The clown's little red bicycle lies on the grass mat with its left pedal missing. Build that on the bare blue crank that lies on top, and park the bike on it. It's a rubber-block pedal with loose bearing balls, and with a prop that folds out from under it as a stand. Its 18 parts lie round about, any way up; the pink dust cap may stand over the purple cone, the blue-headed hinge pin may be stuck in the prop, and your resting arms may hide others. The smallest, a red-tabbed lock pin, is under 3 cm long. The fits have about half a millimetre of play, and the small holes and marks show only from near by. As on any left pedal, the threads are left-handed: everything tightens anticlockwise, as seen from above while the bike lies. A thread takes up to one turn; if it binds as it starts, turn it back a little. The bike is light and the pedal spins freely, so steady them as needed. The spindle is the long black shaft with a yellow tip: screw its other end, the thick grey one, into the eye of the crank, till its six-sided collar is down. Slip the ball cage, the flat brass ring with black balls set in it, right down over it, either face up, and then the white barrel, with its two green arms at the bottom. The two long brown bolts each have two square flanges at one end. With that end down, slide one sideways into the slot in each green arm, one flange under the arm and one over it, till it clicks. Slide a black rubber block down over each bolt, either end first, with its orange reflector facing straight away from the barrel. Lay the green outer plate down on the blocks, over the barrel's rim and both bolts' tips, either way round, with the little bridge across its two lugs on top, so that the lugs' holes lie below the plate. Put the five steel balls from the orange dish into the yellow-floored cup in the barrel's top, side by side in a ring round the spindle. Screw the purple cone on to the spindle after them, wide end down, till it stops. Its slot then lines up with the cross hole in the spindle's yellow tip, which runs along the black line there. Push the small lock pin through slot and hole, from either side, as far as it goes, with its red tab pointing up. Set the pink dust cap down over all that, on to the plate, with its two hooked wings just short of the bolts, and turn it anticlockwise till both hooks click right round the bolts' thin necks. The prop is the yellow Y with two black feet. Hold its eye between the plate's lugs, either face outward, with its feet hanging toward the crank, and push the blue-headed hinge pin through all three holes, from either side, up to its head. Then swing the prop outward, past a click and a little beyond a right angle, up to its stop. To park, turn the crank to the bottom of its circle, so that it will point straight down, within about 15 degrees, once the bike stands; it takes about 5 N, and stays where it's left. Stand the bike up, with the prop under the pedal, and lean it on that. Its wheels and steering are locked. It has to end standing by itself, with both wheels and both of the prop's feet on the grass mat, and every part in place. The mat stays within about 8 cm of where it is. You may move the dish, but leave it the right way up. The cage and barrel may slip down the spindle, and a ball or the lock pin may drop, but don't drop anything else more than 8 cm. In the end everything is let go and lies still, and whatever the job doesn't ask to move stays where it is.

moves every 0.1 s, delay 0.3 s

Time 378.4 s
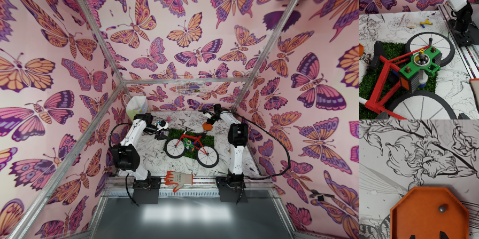C550 R568704408467590529566500575019 L482655343590541489487500401059

R510503501
R508501501
R507501499
R506501499
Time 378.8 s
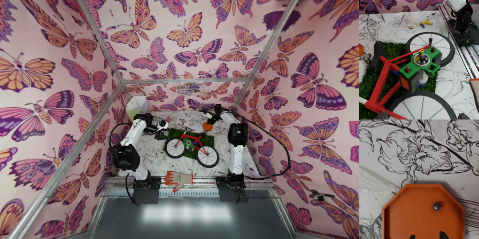C550 R570705409468590529567500574019 L482655343590541489487500401059

R506501499
R506501499
R504501499
R502501498
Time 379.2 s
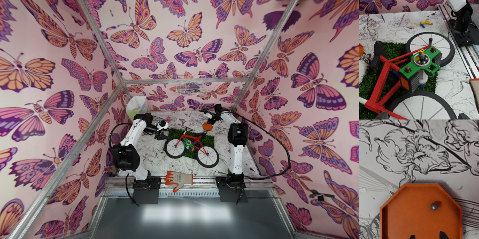C550 R570705410468590529567500575019 L482655343590541489487500401059

hold
hold
hold
hold
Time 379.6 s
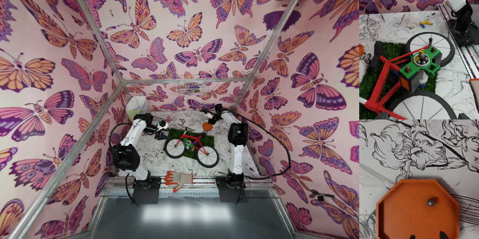C550 R572706410469591528566500575019 L482655343590541489487500401059

R498507505
R497515510501501500500
R496521512
R495523511
R495517511501501500500
R495512510
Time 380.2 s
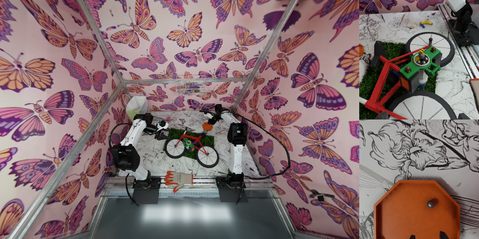C550 R572708410469591527566501575019 L482655343590541489487500401059

R495507509
R494505508
R493504508
R493506507
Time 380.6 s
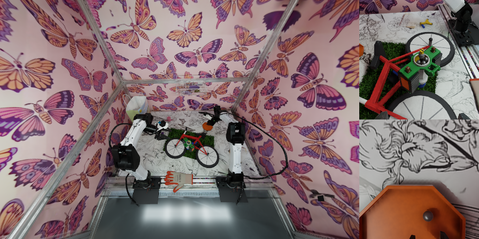C550 R572715412469592525567502575019 L482655343590541489487500401059

R492507507
R492508506
R493507505
R493505504
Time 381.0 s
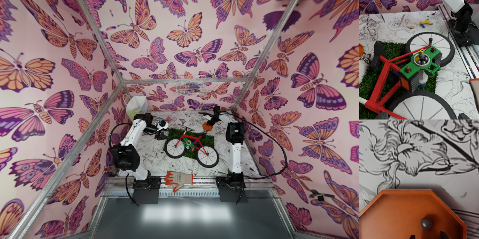C550 R572717413469592526567501574019 L482655343590541489487500401059

R494503503
R494501503
R495501502
R495502502
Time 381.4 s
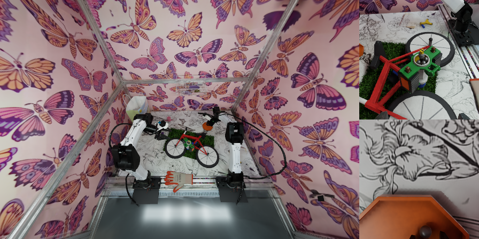C550 R571718414469591526567501575019 L482655343590541489487500401059

R495502501
R497502501
R499502499
R501503499
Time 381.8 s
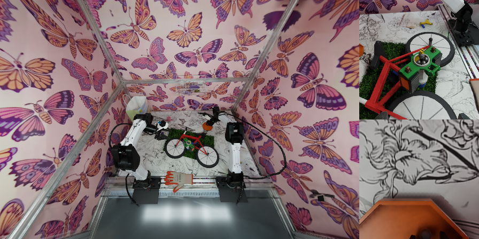C550 R570718414469591527567500574019 L482655343590541489487500401059

R501502499
R501502498
R501502498
R501501498
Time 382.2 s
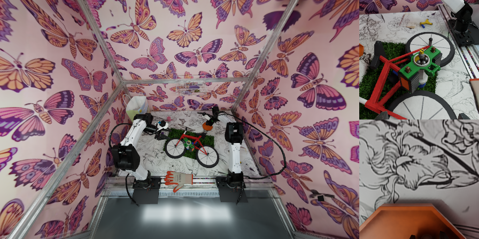C550 R569718415469591528567500574019 L482655343590541489487500401059

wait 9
R500501499499500500488
R500501499499500500488
R501501499499500499494
hold
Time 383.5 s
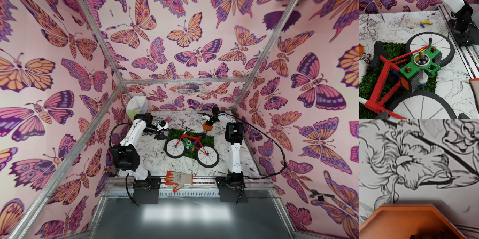C550 R569718415469591528567500574019 L482655343590541489487500401059

hold
hold
hold
hold
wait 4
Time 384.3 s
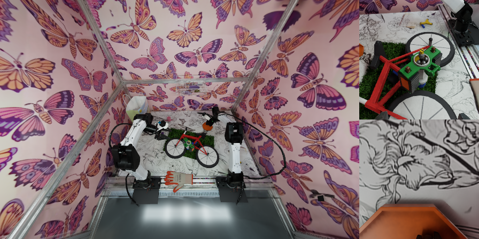C550 R569718415469591528567501574009 L482655343590541489487500401059

hold
R498494493497498501500
R496488486494497501500
R486475482496490502500
